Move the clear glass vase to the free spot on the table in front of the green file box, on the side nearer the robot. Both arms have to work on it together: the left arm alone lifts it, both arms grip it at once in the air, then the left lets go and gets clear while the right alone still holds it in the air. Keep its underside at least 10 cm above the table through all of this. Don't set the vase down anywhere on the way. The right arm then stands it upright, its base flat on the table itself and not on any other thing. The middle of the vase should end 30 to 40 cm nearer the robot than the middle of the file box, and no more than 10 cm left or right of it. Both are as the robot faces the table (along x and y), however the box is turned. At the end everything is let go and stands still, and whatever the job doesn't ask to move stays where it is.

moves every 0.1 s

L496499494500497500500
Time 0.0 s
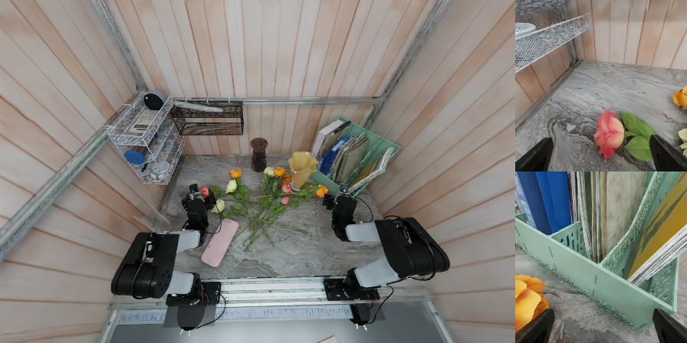C550 R605682360538533586592486464093 L429673359468524592595502532092

L492499488500494500500
L483497476501487500500
L475492467503480500500
L479491475504483500500
L477492472504481500500
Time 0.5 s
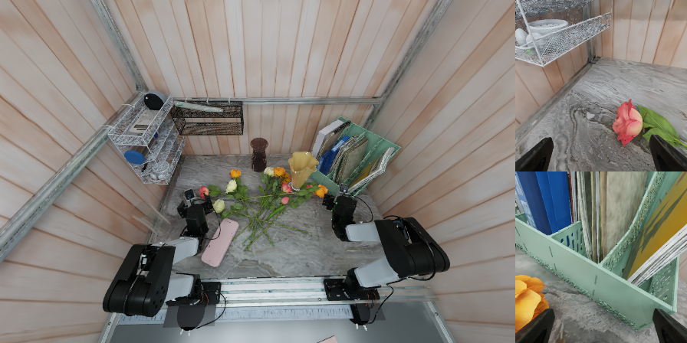C550 R605682360538533586592486464093 L425672351457523587590503543092

L474494468503479500500
L477494470502481500500
L474492468503479500500
L472495464502478500500
L476499467501481500500
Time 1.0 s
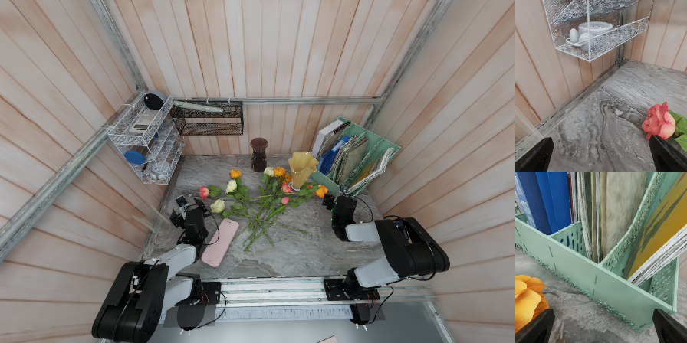C550 R605682360538533586592486464093 L416670339438520576578502563092

L475498465501479500500
L474498464501478500500
L476499467500480501500
L477499467500481501500
L479500469500482501500
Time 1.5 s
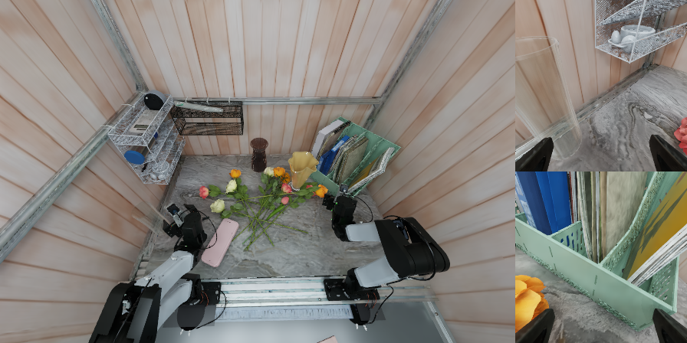C550 R605682360538533586592486464093 L409669329424519562563501577092

L480500470500483501500
L482500473500485501500
L485500479499488501500
L487500482499489501500
L489500484500491501500
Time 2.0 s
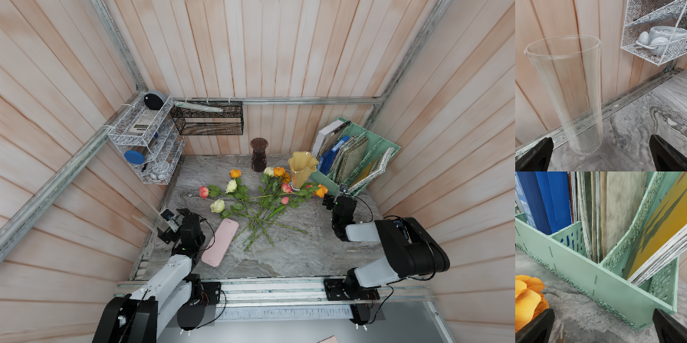C550 R605682360538533586592486464093 L405669322416518552553501585092

L489500485500491501500
L490498485501491500500
L490498485500491500500
L490498485501492501500
L492497488501493501500
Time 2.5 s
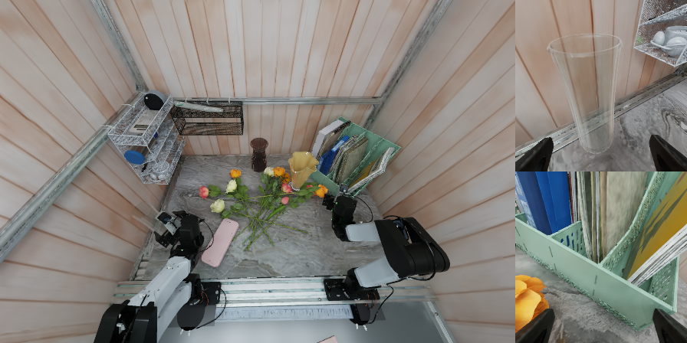C550 R605682360538533586592486464093 L403669318413518546547501588092

L494498491500494501500
L495498493500495501500
L496498494500496501500
L496497495501496501500
L496497495501497500500
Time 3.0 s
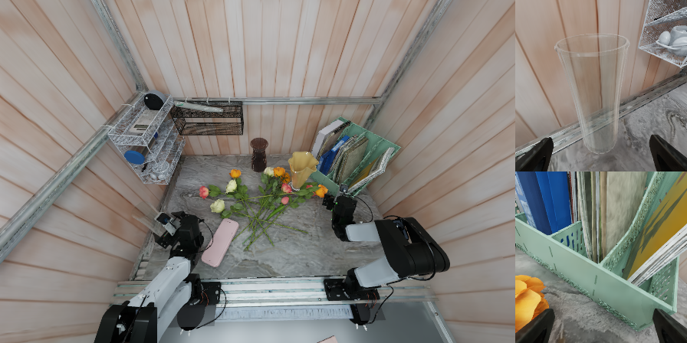C550 R605682360538533586592486464093 L402669317412518544545502589092

L497498496
L498498497
hold
hold
hold
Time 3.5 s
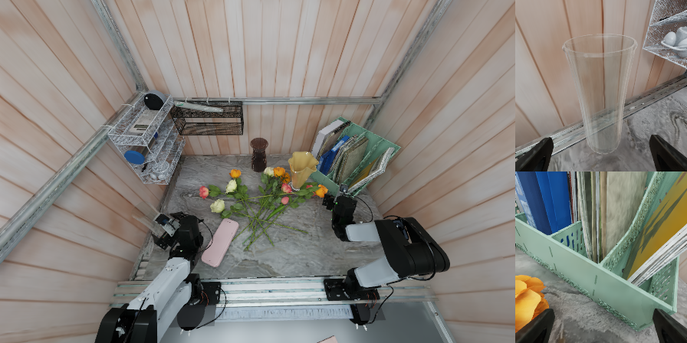C550 R605682360538533586592486464093 L401669316411518543544501590092

hold
L500498501
L500499501
hold
L500499502
L500499502
L500499502
L493499506501500502500
L485499510502500503500
L476499516503501505500
L475500519503504505500
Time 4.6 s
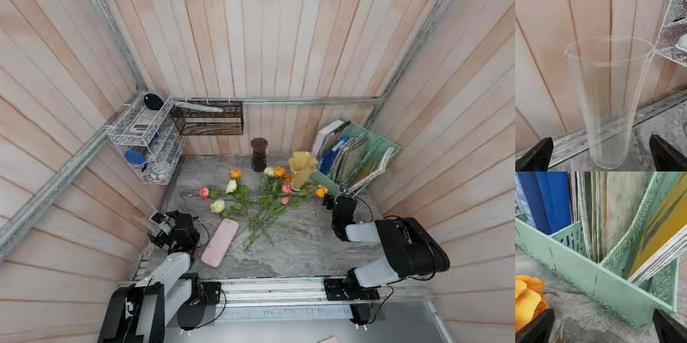C550 R605682360538533586592486464093 L394670317409517537538503592092

L478497519505506505500
L484490518507507505500
L492489515506507504500
L494490514505506504500
L494492513504505503500
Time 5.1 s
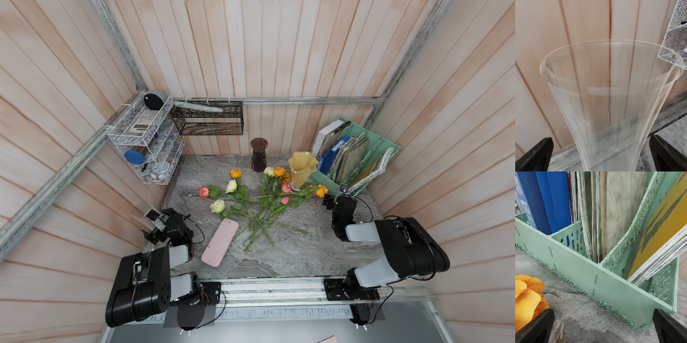C550 R605682360538533586592486464093 L388670321409513539540502592092

L493495512503504503500
L494494511503504502500
L495494510502504502500
L495494510502504502500
L494497510501504502500
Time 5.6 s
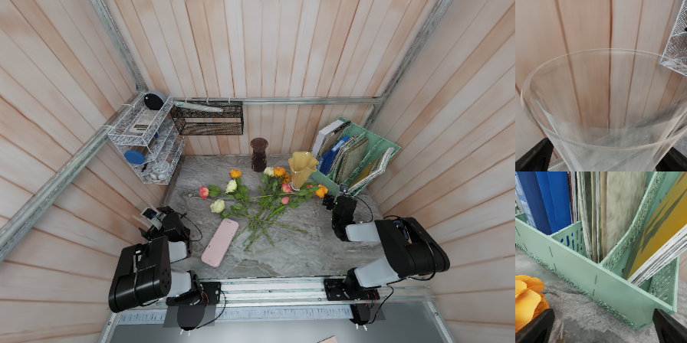C550 R605682360538533586592486464093 L384670323409511540540501592092

L496499509501504502500
L499498507501503502500
L502496506501503502500
L502495505501503501500
L502496505501503501500
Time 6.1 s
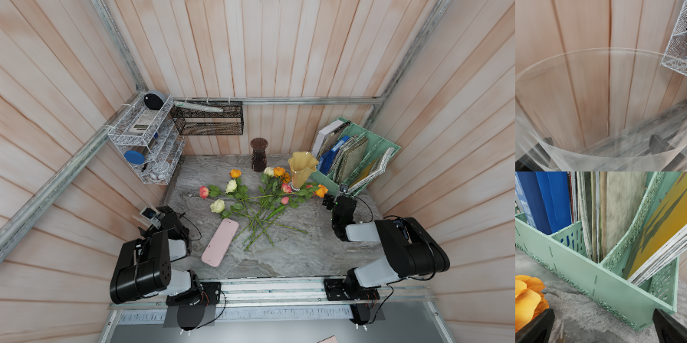C550 R605682360538533586592486464093 L383670324409510540540501591092

L502497505500503501500
L502497504
L501497503
L501498502
L501498501
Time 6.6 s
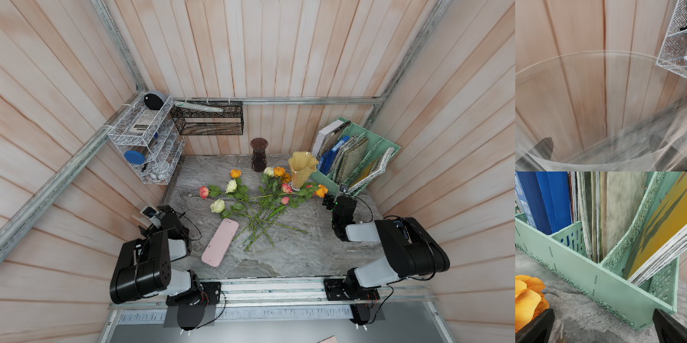C550 R605682360538533586592486464093 L383670325410510542542502591092

hold
hold
hold
L500499500501500500463
L500499500501500500463
L500500500501500500480
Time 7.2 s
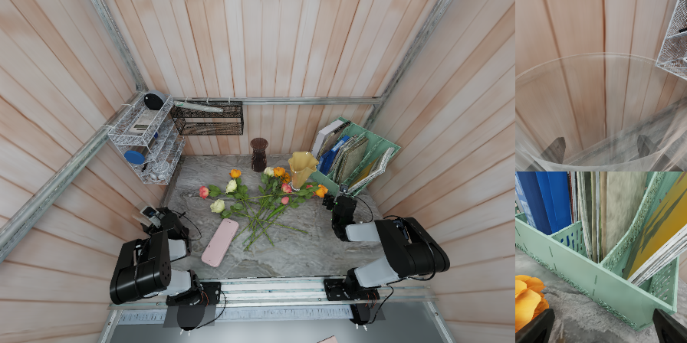C550 R605682360538533586592486464093 L383670325410510542543501590069

L500500500501500500487
L500500500500500500486
L500500500500500500486
R499494498500498500500 L501490500500502500490
R499488496499497500500 L501480500500505500490
R496474491499493501500 L503460502501512500490
R495463487499491502500 L504442505502516501490
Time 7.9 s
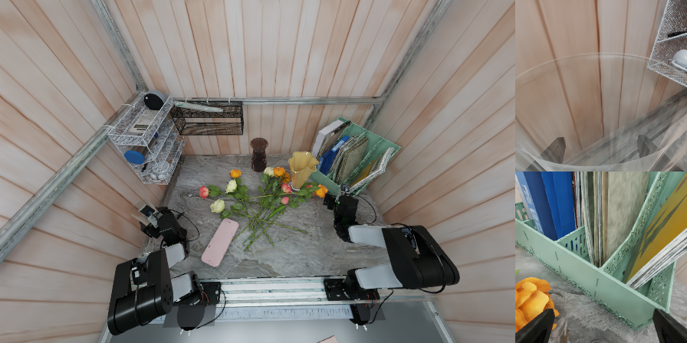C550 R604677359535532588594488468093 L384664325413511549549501587069

R490458484496486502500 L509437509502521501490
R485462482493482502500 L516441516500526501490
R480467483490480501500 L523458519497529500490
R476471482488478501500 L528469519495531499490
R474476482487477501500 L533473518497531499490
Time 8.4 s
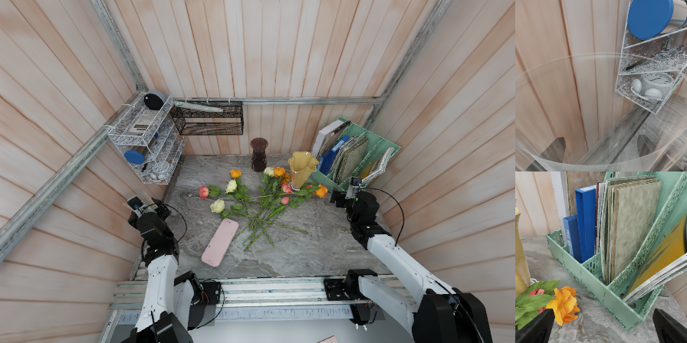C550 R599657354516533593599491486093 L389647328431513571572500570069

R473478482487477501500 L537467516500531501490
R472479482488477501500 L541462515504531502490
R471478482488476501500 L543458514507531504490
R471477481490476500500 L545458512508531504490
R470475481491476500500 L547458511509530504490
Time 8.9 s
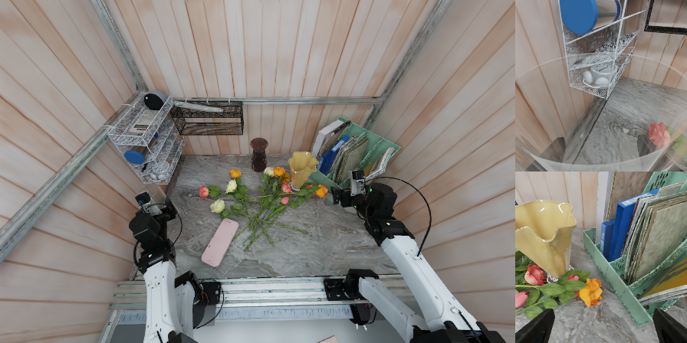C550 R590646349491543590599493513093 L404645333462520590592497540069

R468476481492476500500 L549458509509530505490
R469475481492477500500 L551458508510530505490
R469477482492477500500 L554459506510530505490
R470480483492477500500 L556460506511530505490
R477489486493483500500 L541462503511523505490
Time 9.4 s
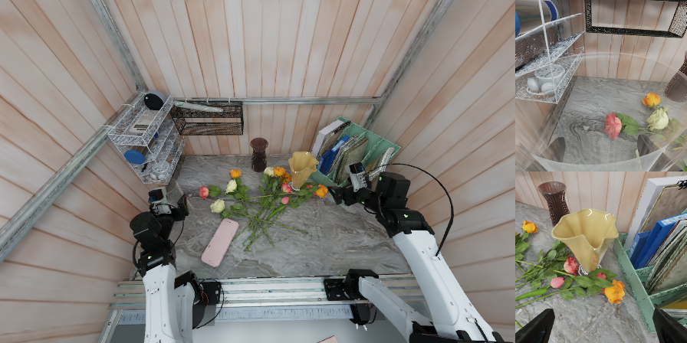C550 R581635345469550581592495539093 L422643336495520598600493506069

R476490485494483500500 L540462502511522505490
R475487485494482499500 L542462501511522505490
R479486488496485499500 L536462501511518506490
R476483487497483499500 L541464501511520505490
R474485485496482499500 L542466500511521504490
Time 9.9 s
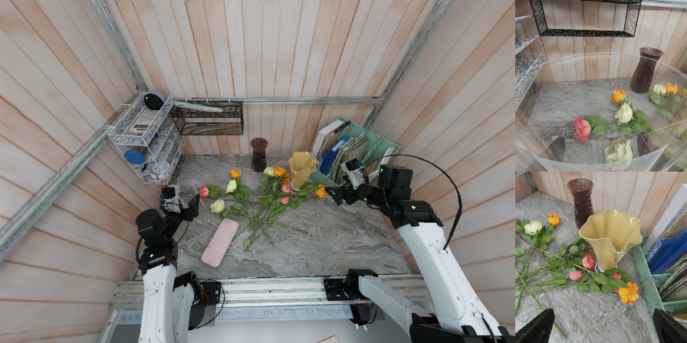C550 R574630342457555572584497553093 L436641336519518596598493482069

R477487487496484500500 L535467500511518504490
R476486487497483500500 L539467500511519503490
R475487486496483499500 L542467500512520503490
R477487487497484499500 L537466500512518503490
R476486487497483499500 L540465500513519503490
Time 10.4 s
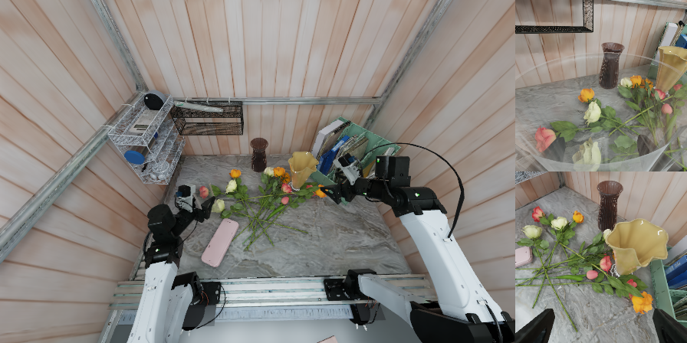C550 R566625340445558561574498568093 L452642336542520588591490459069

R476487485497483499500 L541462500514520502490
R477488487497484499500 L536461501515517502490
R476488486497483500500 L540461499515519501490
R475489485496483499500 L542462499516519501490
R477489486497484500500 L538462500516518500490
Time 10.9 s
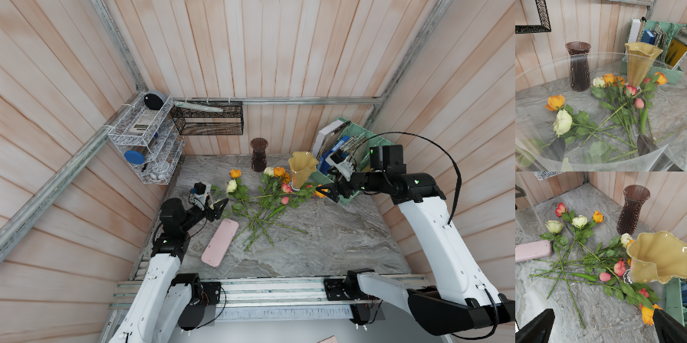C550 R559621338438560550562499579093 L466642336559520578580490442069

R476490486497483499500 L541462499516519500490
R476491485497483499500 L543461499515519499490
R476491486497484499500 L540460499516518498490
R476491486497483500500 L542461498516519497490
R476491486497483500500 L542462498515519497490
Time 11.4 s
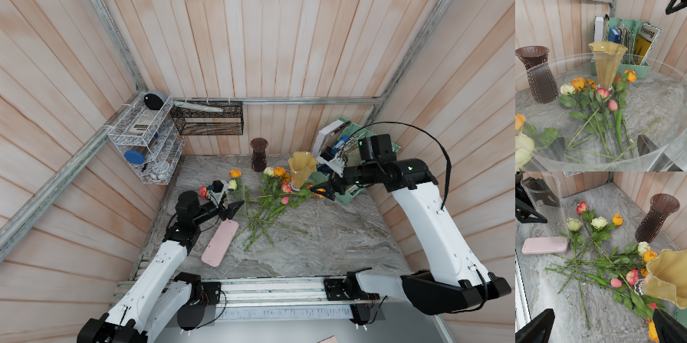C550 R550617336431563535545500589093 L484642335578520560563490423069

R477492486497484500500 L540463499515518497490
R476494485497483500500 L543462497515519496490
R475494485497483500500 L544463496515520495490
R476494487497484500500 L543464497515519495490
R477495487497484500500 L542464497514519494490
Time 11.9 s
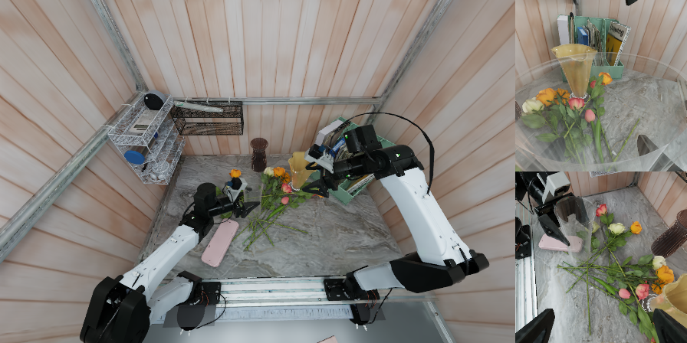C550 R541615335427565522528500596093 L501642335589519541543489410069

R480496487497486500500 L538464497514517494490
R482497487497487500500 L534464497514516494490
R485497487497489501500 L528465496514514494490
R489498489497491501500 L520467497513511494490
R491498490497492501500 L517469497512509494490
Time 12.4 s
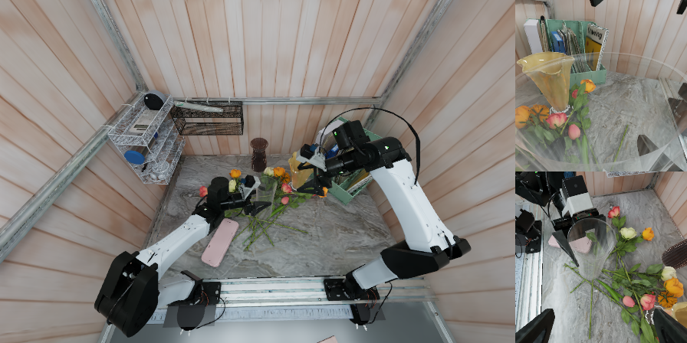C550 R535615334426566513518500598093 L512640334595517528529491405069

R491498490497493501500 L516470498511508494490
R491498490497493502500 L515470498511508494490
R492498490497493502500 L514470499511507494490
R492497491498494502500 L513470499511507494490
R492497491498494502500 L513471499511507494490
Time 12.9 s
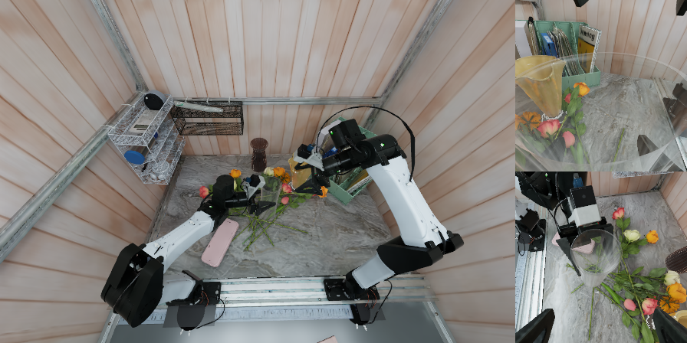C550 R533614334426566509513501599093 L516640333596517521523491403069

R491498491498494502500 L513471498511507494490
R493498492498495502500 L510472498511506494490
R494498492497495502500 L507472499510505494490
R496497492497496502500 L505471499510504494490
R496497492497496502500 L504471500510503494490
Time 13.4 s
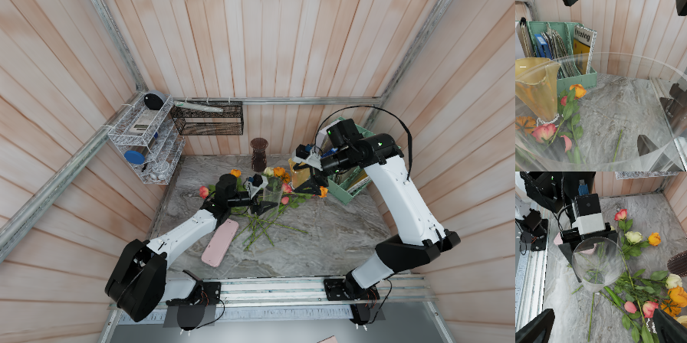C550 R532614333425566508511501599093 L518640333597516519520491402069

R496498492497497501500 L504471500510503494490
R497498492498497501500 L504472500510503494490
R497499494498497501500 L503475500509503495490
R498499496 L502483499507502496490
R499499498 L501492499504501498490
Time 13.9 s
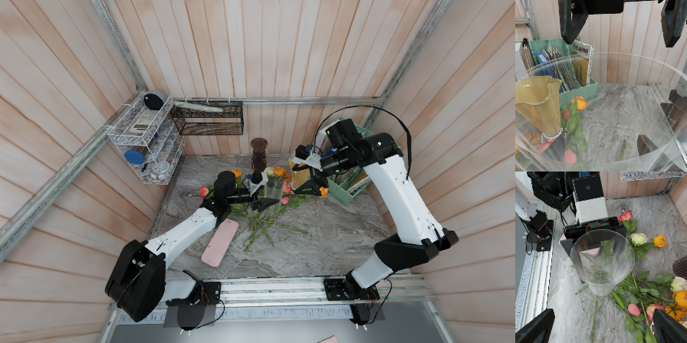C550 R531614332424565504508503600093 L520633333598510517517498401069

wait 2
L499502500
L499502501
L499502501
L499502501
L499502501
L499502500
L500502500
L500503500
R492504501 L499502501
R485508501 L499502500
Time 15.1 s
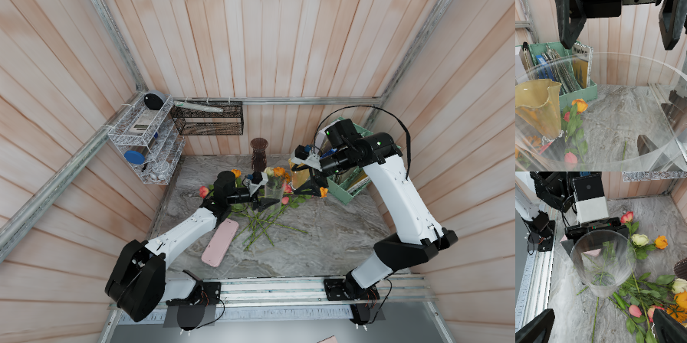C550 R530614331424565503506503600093 L520632333598509517517500401069

R476513502 L500502500
R475515504 L500502500
R477511507501504500500 L499502500
R482507508502505500500 L500502499
R489504509502506500500 L500502499
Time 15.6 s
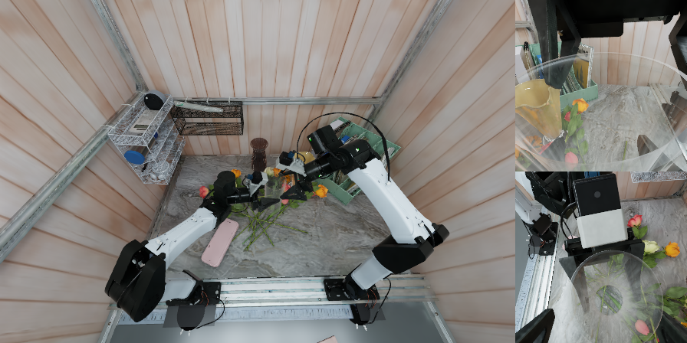C550 R520619330424565500503504600093 L520632333598509517517500401069

R492504508502505500500 L500502499
R493505507502505500500
R493505506501504499500
R493504505501504499500
R493503506502504499500
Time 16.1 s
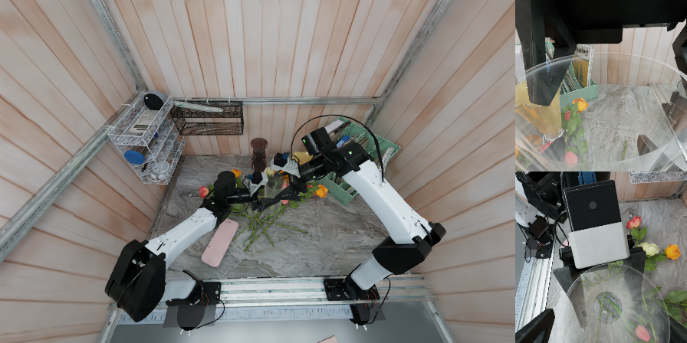C550 R516621330424565501504504600093 L520633333598509517517499401069

R493505507501504499500
R493506507501504499500
R496507507500504499500
R498508507500504499500
R500507507500504499500
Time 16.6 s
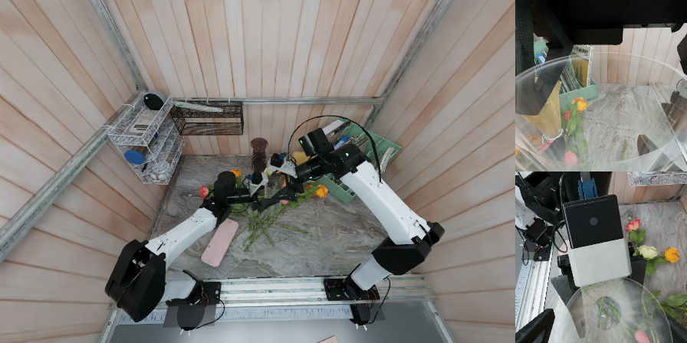C550 R514621330423564502505503600093 L520633333598509517517499401069

R501506507500504499500
R501504506500503499500
R501503505500503499500
R501503505500503499500
R501503504
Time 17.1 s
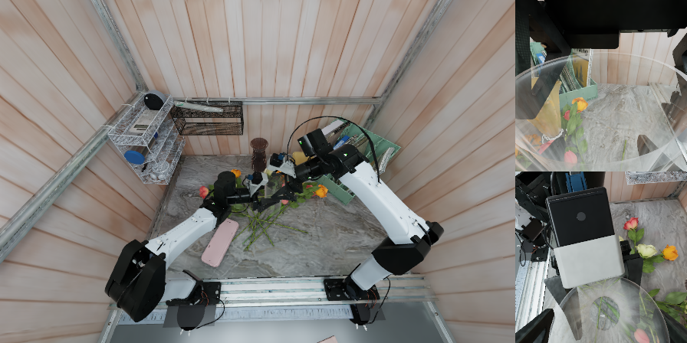C550 R514622332424565503507503600093 L520633333598509517517499401069

R501501502
hold
hold
hold
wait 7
R500499499501500500466
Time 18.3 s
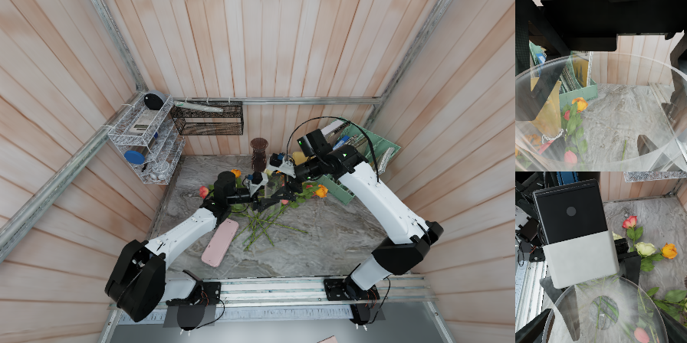C550 R514623332424565504508503600093 L520633333598509517517499401069

R500499499501500500466
R501499500500500500482
R501499500501500500483
R501499500501500500483
R500499499501500500483
R500498500 L500501500
R500498500 L500502500499500501490
R500496500501499501490 L500503501
R499495500 L500505501498500501490
R499493500502499502490 L500507501497500502490
R498491500502499503490 L500510501496500502490
R498490500503499503490 L500512501495500503490
R497488500503499504490 L499514501494500503490
R497488500503499504490 L498514500494500503524
R497488500503499504490 L496514500494500503524
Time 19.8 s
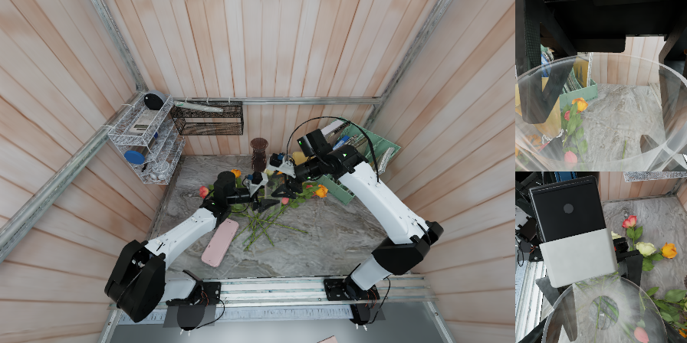C550 R514623332425566504508503600076 L520632333598509517517500401083

R505490500503502503490 L486512498495500503518
R512491499502505504490 L476515497495500503500
R526492498502511503490 L465518497494500503500
R536490499502516503490 L460521495493501504500
R529486503504514504490 L472524495491502504500
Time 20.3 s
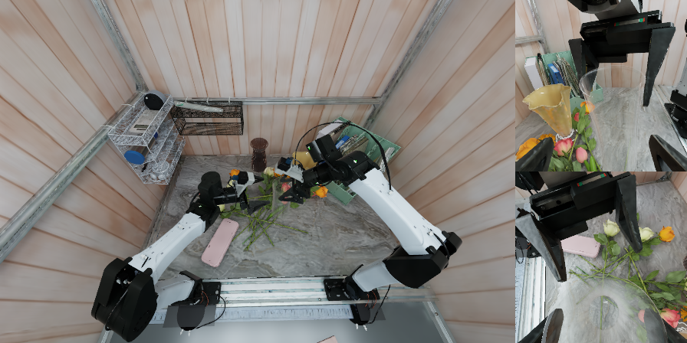C550 R521625330428568509517505598076 L510627332598505520519506402091

R529485504505516505490 L476525494490503504500
R530489505504517505490 L478527494488504504500
R527492505503515504490 L480528497488502505500
R532490506503518503490 L485527497488502504500
R533490505504519504490 L490527497488503504500
